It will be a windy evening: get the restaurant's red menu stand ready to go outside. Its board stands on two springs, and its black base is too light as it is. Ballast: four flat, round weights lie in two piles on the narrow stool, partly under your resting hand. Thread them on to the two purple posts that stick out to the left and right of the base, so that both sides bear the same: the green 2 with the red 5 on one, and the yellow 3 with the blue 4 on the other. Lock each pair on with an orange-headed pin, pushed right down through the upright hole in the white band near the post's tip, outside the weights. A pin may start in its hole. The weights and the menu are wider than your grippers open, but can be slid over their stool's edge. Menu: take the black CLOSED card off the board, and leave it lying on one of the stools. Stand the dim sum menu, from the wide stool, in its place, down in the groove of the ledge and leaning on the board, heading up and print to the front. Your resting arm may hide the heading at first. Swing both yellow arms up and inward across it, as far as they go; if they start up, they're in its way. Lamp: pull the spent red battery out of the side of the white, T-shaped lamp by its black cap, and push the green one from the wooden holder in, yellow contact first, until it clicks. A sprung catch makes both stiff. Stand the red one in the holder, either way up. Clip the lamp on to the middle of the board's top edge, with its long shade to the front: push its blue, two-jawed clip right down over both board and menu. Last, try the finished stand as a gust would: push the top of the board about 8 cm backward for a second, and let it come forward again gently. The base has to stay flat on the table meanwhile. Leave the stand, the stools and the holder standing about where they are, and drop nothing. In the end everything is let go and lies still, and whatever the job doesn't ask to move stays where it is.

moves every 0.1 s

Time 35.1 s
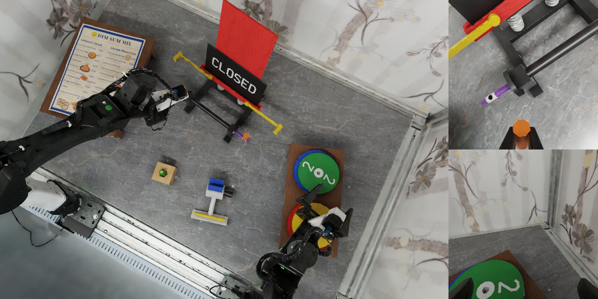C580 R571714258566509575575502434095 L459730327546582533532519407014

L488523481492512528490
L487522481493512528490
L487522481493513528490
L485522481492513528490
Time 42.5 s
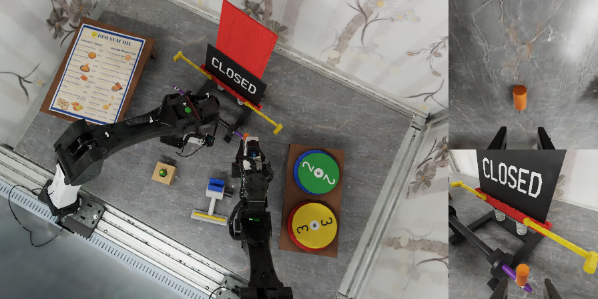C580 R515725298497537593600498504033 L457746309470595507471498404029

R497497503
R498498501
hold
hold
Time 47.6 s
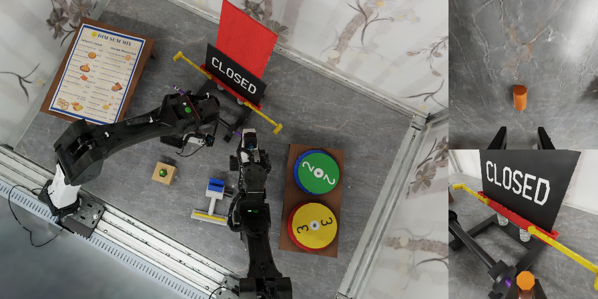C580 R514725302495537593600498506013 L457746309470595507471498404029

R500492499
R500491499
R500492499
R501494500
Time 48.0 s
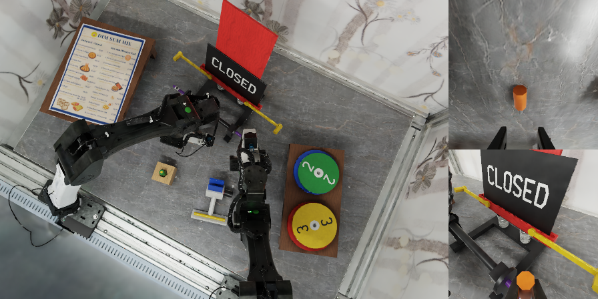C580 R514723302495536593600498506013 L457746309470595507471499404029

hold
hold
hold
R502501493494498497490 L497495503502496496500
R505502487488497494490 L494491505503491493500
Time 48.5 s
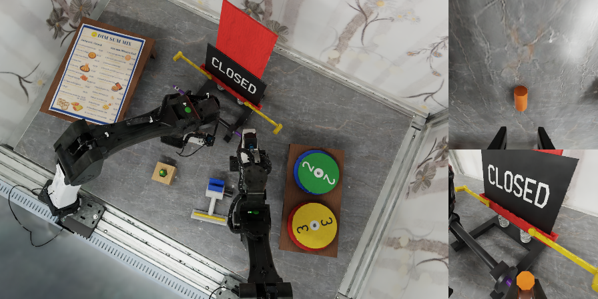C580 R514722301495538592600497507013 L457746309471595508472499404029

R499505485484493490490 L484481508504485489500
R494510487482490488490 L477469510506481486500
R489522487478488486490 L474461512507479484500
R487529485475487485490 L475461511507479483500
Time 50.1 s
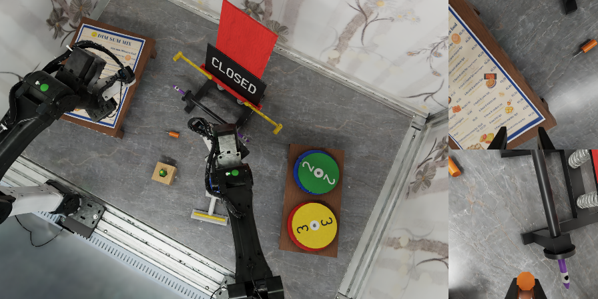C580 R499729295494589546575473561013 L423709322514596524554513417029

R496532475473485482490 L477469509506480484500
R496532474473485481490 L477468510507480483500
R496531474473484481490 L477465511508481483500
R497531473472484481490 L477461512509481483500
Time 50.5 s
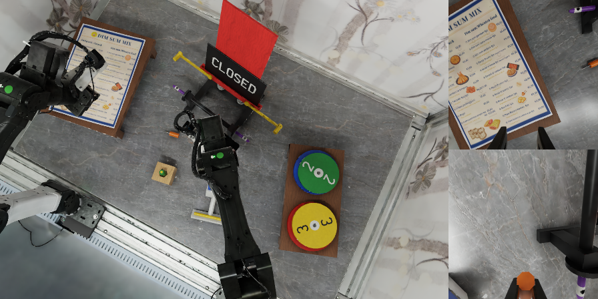C580 R495733294502596529561476575013 L414701325520592532573508432029

R498529473472484481490 L477459513510481484500
R499528472472484481490 L477460513510482485500
R499528471473484481490 L480467510509485487500
R499527471473484481490 L484472507508488489500
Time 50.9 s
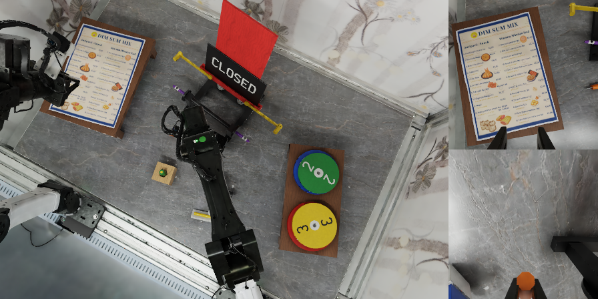C580 R490738293513598512545483588013 L404691329524586545587502450029

R497528476475484482490 L493480504506493492500
R495527481477485484490 L499484503505497494500
R500523481481489487490 L502488502505499496500
R505523479484492489490 L501490501504499497500
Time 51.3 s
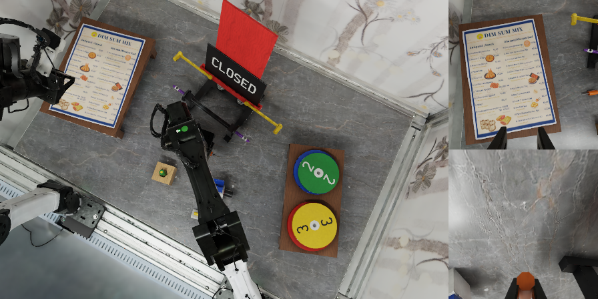C580 R486743293522598503532490594013 L403689330526584547589499454029

R509524477486494490490 L500490501504499498500
R509525480487495490490 L500490501504500498500
R508528481487496491490 L500491501504500498500
R507528481487496492490 L500493502504500499500
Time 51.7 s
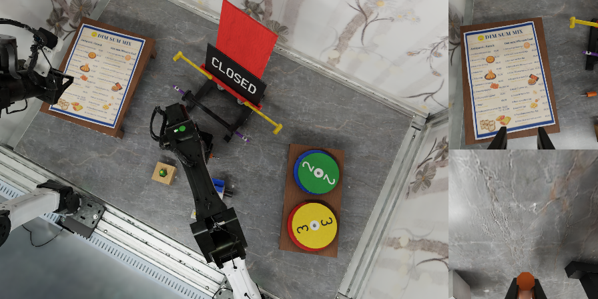C580 R486746292525597500530493595013 L403687329527583548589498454029

R508525482488496493490 L501495502
R508522483490497493490 L501498503
R508523483490497493490 L501499503
R508525483490497493490 L501500502
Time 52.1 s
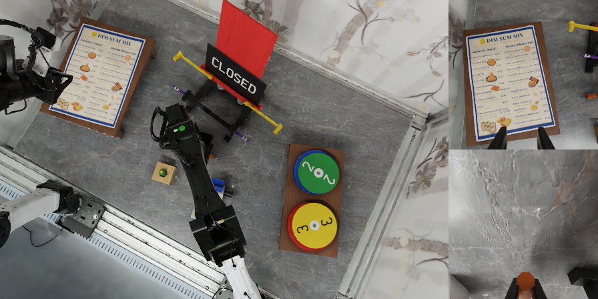C580 R486748292525597499529493595013 L403686330527582550589498454029

R508524482490497493490
R508522482490497494490
R508520482490497494490
R508518483490497494490
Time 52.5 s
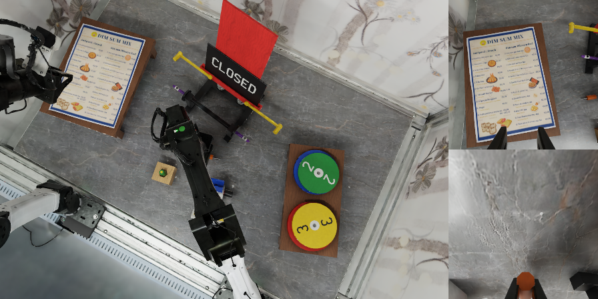C580 R486750292526597499529493595013 L403686330527582551589499454029

R508518483490498494490
R508518482490498494490
R507515483490498494517
R506509486492498496517 L499502500
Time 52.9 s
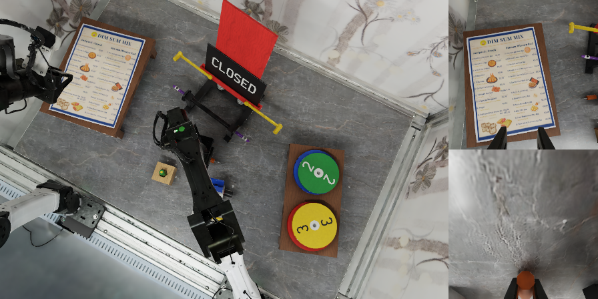C580 R487754289529595493528498596022 L403686330527582551589499454029

R504502492496499497515
R502498497
R501498499
hold
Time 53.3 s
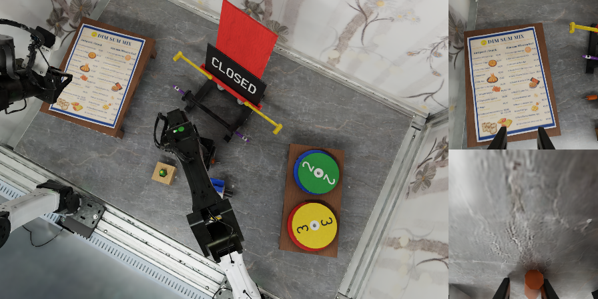C580 R488754287532594491527500596029 L403686330527582551589499454029

hold
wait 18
R500487499500501501500
R499476497499503502500
R502458498503507506500
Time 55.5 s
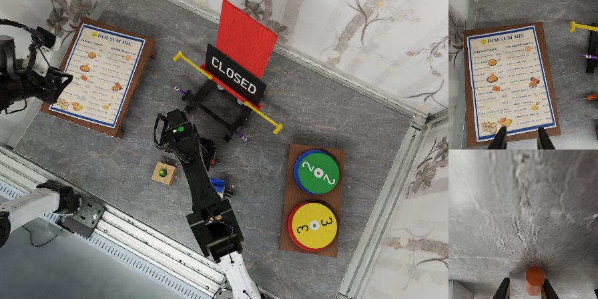C580 R488753286532594490527501596029 L403686330527582550589499454029

R505442501507511510500
R510436500510515513508
R516438499511518515508
R527450494508519515509
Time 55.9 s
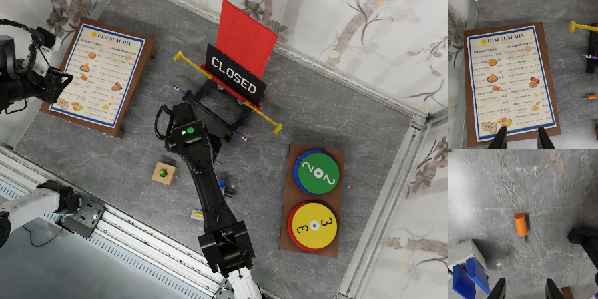C580 R490735287522598498538494592037 L403686330527582550589499454029

R533462489505519515505
R536473488504518515507
R535479489504517514505
R529483493505514513500
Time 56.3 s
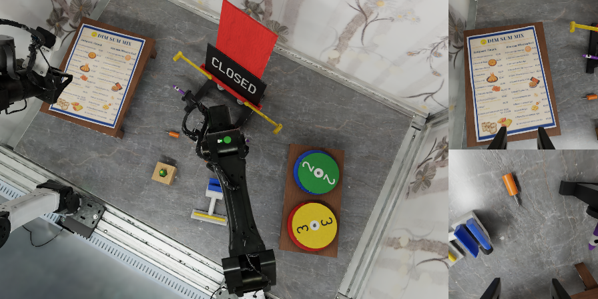C580 R505724282509600499557496582045 L403686330527582550589499454029

R528485495506513512506
R530487494506513512506
R531487493507513512500
R533487493508513511505
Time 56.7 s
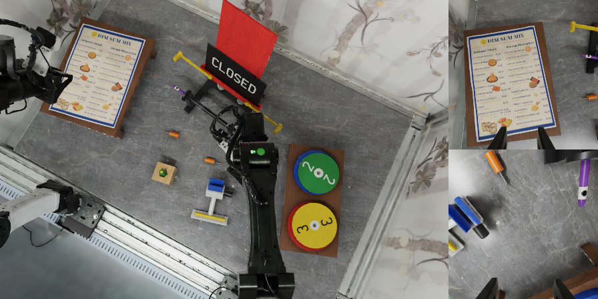C580 R516720277500600502570498572052 L403686330527582550589499454029

R533487493509513511505
R531488494509512510500
R532489493510512510506
R532489492511512510506
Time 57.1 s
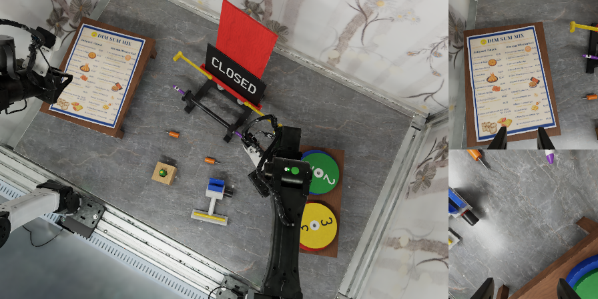C580 R528718271493599509581500559059 L403686330527582550589499454029

R528490493511510509500
R529489492512511508506
R530489492513512508506
R525491494512510507500
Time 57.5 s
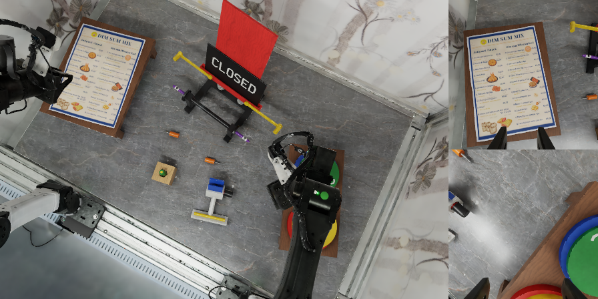C580 R539716265489598517589502545066 L403686330527582550589499454029

R526491492513511507505
R527492490514512507505
R520494493512509506500
R524492492513511506505
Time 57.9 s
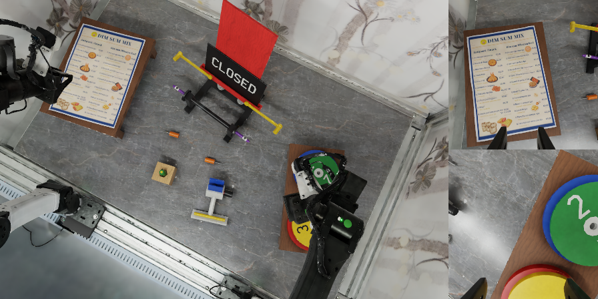C580 R548715258488596526595504530072 L403686330527582550589499454029

R525493491515512506505
R528494484516516508508
R531494482517517507505
R530493484518516506507
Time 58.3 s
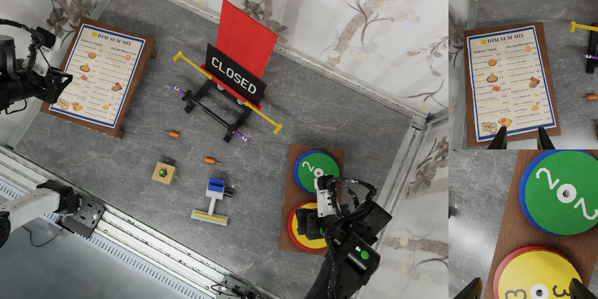C580 R556715249488592538599509511081 L403686330527582550589499454029

R531494484518516505505
R522494493515510503500
R519497494513508502505
R517499495512506501505
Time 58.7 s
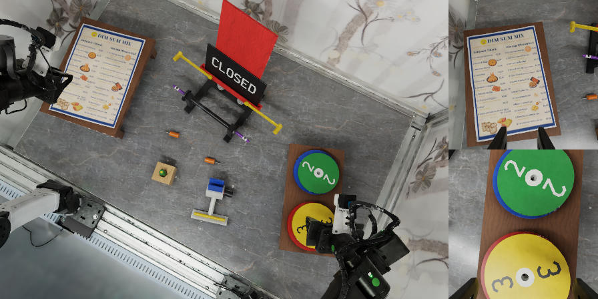C580 R563716242491587548599513496087 L403686330527582550589499454029

R519502491511508502500
R518501493510507500500
R512502500509503499500
R508503504508500498500
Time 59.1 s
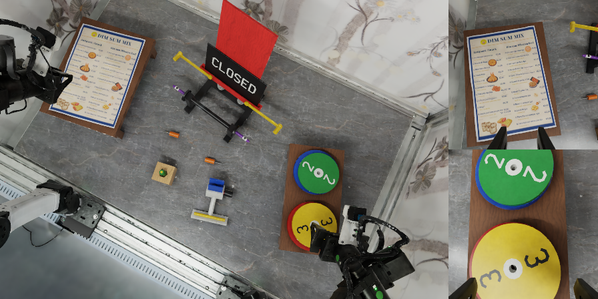C580 R566719238493585551598516487088 L403686330527582550589499454029

R506504505508499498500
R507504505507499498500
R507503505507499498500
R507502506506499498500
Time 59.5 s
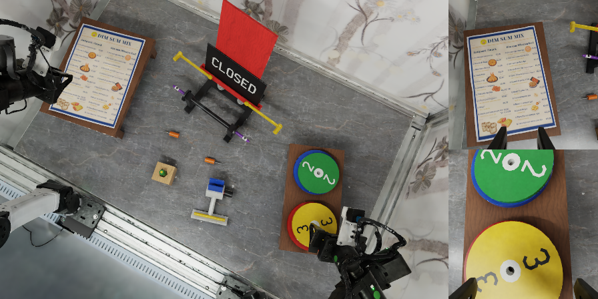C580 R566722237493584553598517487088 L403686330527582550589499454029

R507503505506499498500
R506502505506499498500
R506500505505499498500
R506497506505499498500
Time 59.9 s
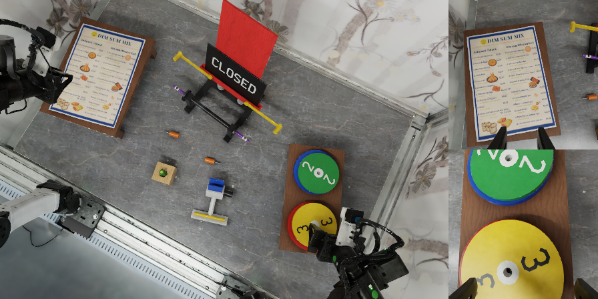C580 R566724237493584553598517486088 L403686330527582550589499454029

R507496506505499498500
R506496506505499499500
R506496505505499499500
R505496504504499499500
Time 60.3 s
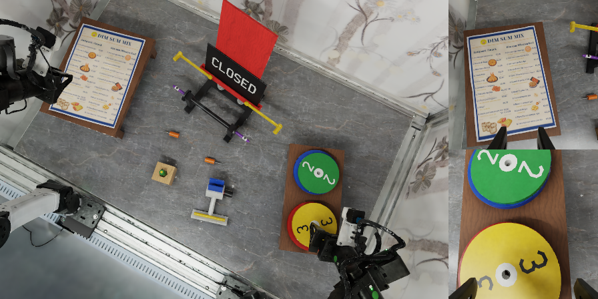C580 R567723238494583555598516487088 L403686330527582550589499454029

R504498504503499499500
R502499503
R502500502
hold
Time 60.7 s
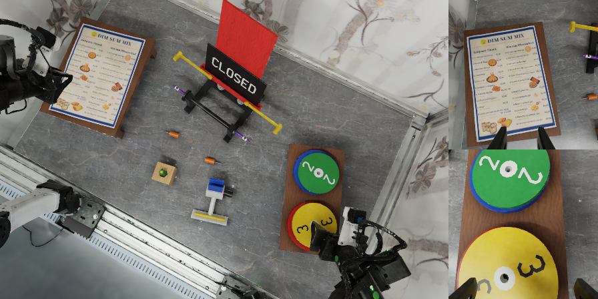C580 R568723239494582557598516488088 L403686330527582550589499454029

hold
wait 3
R501503501500499499500
R501507502
R499512501
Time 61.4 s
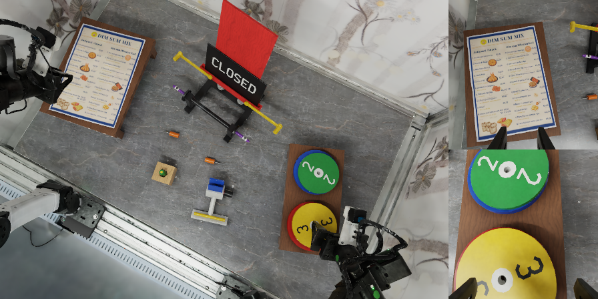C580 R569724239494582558598515489088 L403686330527582550589499454029

R496517499499499501500
R494515498
R495511499
R497507500
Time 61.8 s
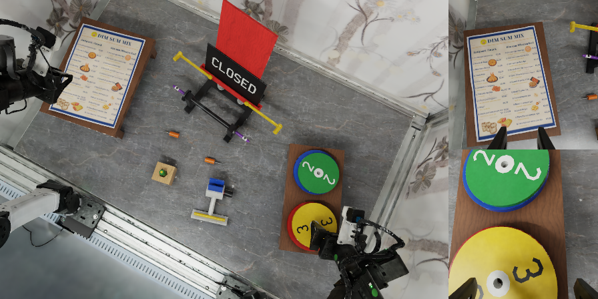C580 R569726239494582557598515489088 L403686330527582550589499454029

R497506500499501501500
R488506500
R480507501499501502500
R472506501499501502500
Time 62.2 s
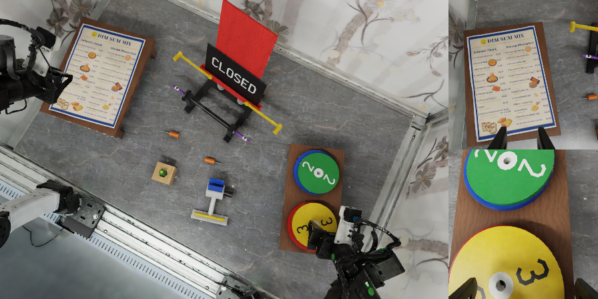C580 R567727239493582557598516489088 L403686330527582550589499454029

R470501502
R471500502
R470502501498502502500
R471504500497502502500
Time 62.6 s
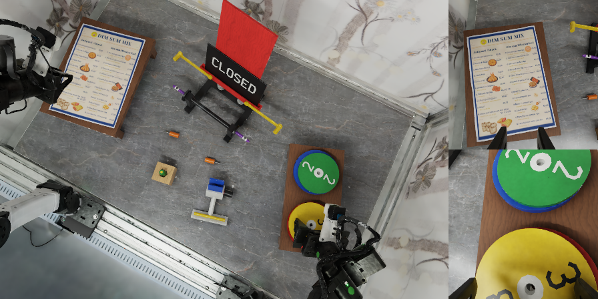C580 R557726241491581559598516492089 L403686330527582550589499454029

R473505499497502501500
R481505497497502500500
R489506495497503500500
R501498494497504500500
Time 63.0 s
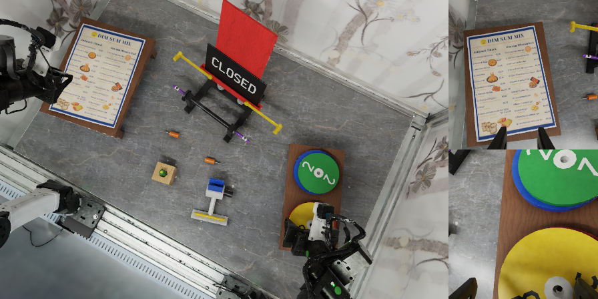C580 R551726242490581558598517493089 L403686330527582550589499454029

R507491493496504501500
R507478495497503500500
R507468497498503499500
R501478496
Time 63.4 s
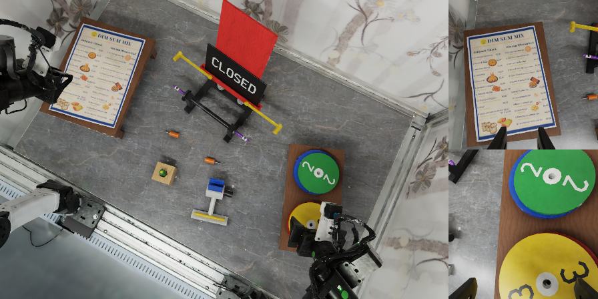C580 R554718242493580560598516491089 L403686330527582550589499454029

R497492494497501501500
R496502492496501502500
R497503494496501501500
R498502495497501500500
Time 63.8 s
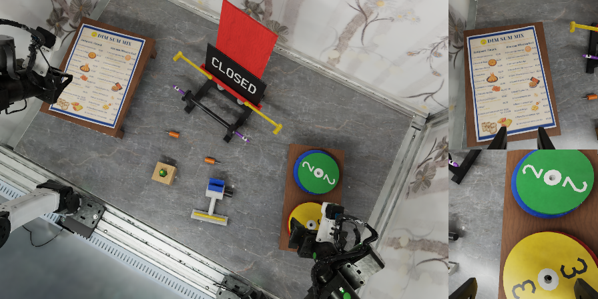C580 R553717242491581558598517491089 L403686330527582550589499454029

R499501496
R500501497
R500500498
hold
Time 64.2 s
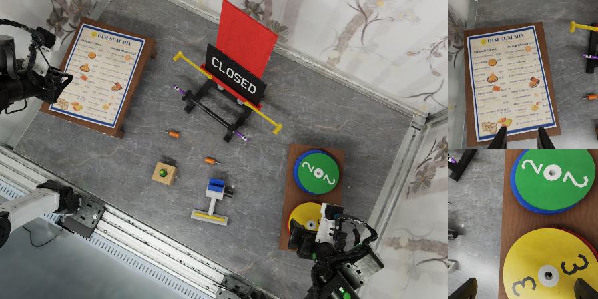C580 R553718241492582557598517490089 L403686330527582550589499454029

hold
hold
hold
hold
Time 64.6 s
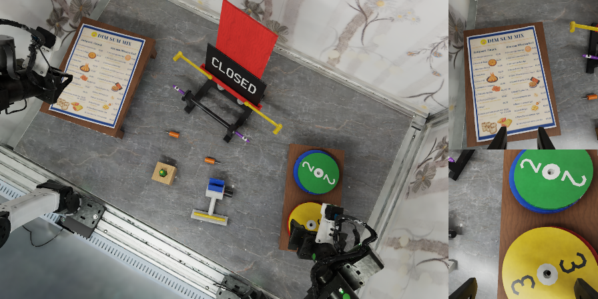C580 R553718240493582557598516489089 L403686330527582550589499454029

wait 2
R507502500501500499500
R514505500501499498500
R520508499
R522511500
R520510501502498499500
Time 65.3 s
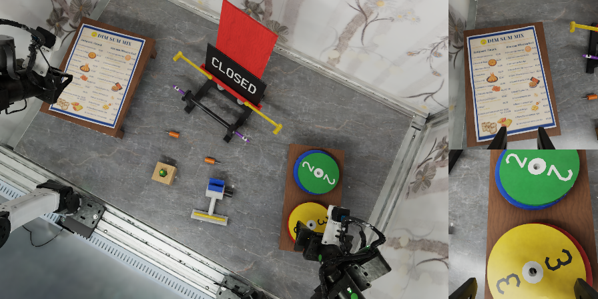C580 R558720239494583555598516487089 L403686330527582550589499454029

R516507502503498499500
R512504503503498499500
R510503504503497500500
R510503504503497500500
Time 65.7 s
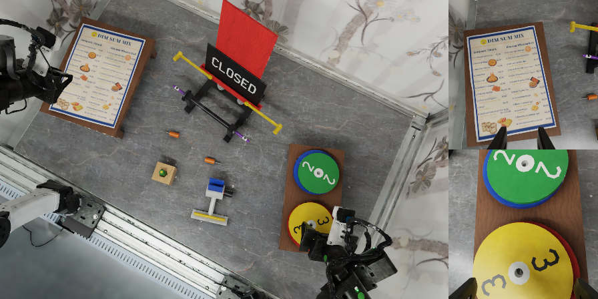C580 R561722238495583555598515487089 L403686330527582550589499454029

R510504504503498500500
R510504503503498500500
R509504503503498501500
R507503503503498501500
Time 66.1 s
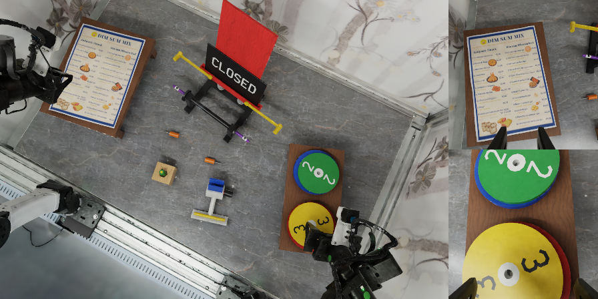C580 R564723238495583555598515487089 L403686330527582550589499454029

R504502504503498501500
R501501504503498500500
R501501504503498500500
R501501504503498501500
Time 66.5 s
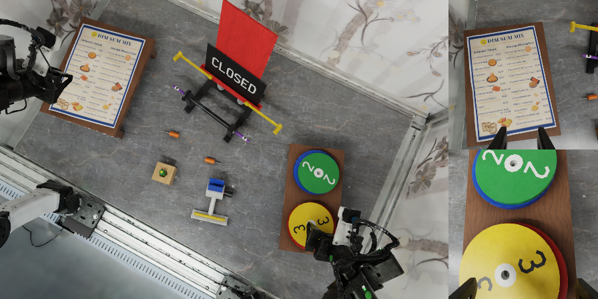C580 R565723238495583555598515487089 L403686330527582550589499454029

R500501503503498501500
R500502503502498501500
R500502502
hold
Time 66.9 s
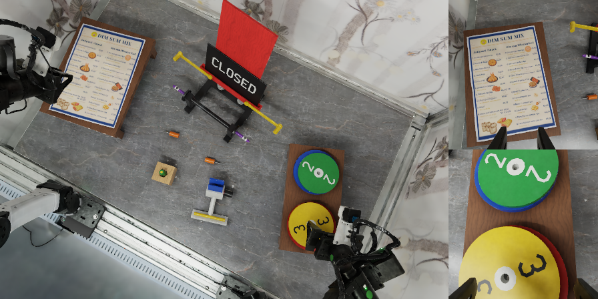C580 R565723239494582557598516489089 L403686330527582550589499454029

hold
hold
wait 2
R501505500
R503509501501500499500
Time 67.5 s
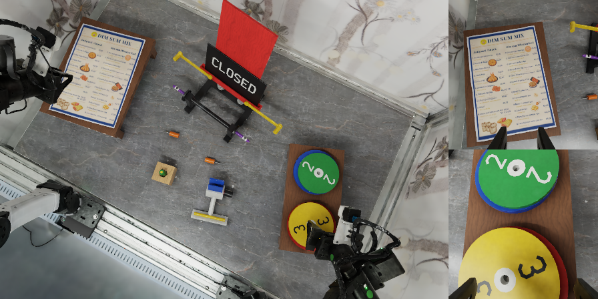C580 R565723239493582557598516489089 L403686330527582550589499454029

R501514500500500500500
R498517498
R497513498
R498508498
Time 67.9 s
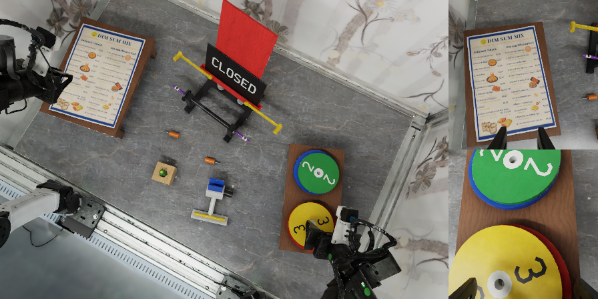C580 R565727239493582558598516489089 L403686330527582550589499454029

R500504499499501501500
R500503499499502501500
R492503500
R485502501
